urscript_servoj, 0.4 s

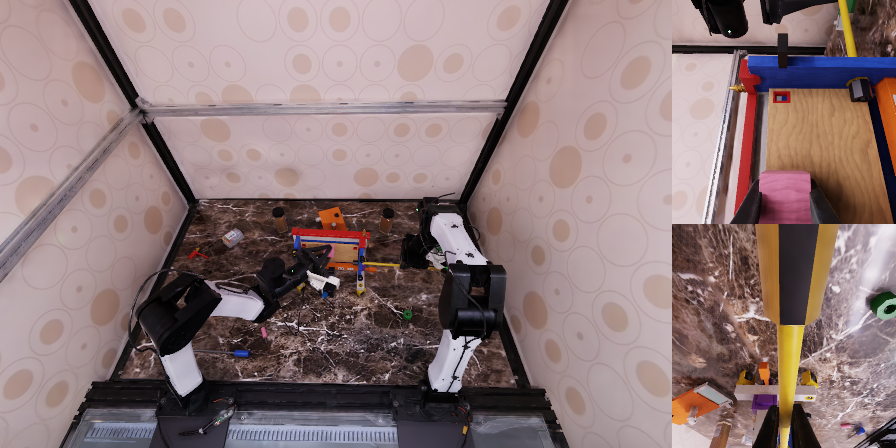R joints -1 107 90 -71 -16 93, 356 -262 124, 3 29 -96, -100 7 -1, 8. L joints -41 106 41 65 8 90, 359 -30 182, 66 -75 0, 0 -1 -100, 30. Camera -121 -72 885, 64 2 -77, 2 -100 -1
servoj([-0.0143, 1.8702, 1.5707, -1.2443, -0.2848, 1.6232]) # right
rq_move(234) # right
servoj([-0.7168, 1.8421, 0.7161, 1.1284, 0.1462, 1.5732]) # left
rq_move(174) # left

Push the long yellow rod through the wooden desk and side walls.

servoj([0.0261, 1.8665, 1.5759, -1.2299, -0.2712, 1.6645]) # right
rq_move(255) # right
servoj([-0.7168, 1.8421, 0.7161, 1.1292, 0.1433, 1.5732]) # left
rq_move(255) # left
